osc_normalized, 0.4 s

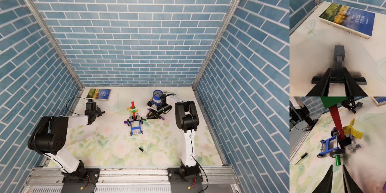R 360 -95 58, -26 84 -48, 94 11 -31, 23. L 429 333 29, 67 26 -69, 36 -93 0, 29. Camera -53 -58 801, 64 -1 -77, -1 -100 1

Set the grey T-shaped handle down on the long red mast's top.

[0.000, 0.000, 0.000, 0.000, 0.000, 0.000, 0.51, 0.008, 0.004, -0.018, 0.002, 0.001, -0.003, 0.33]
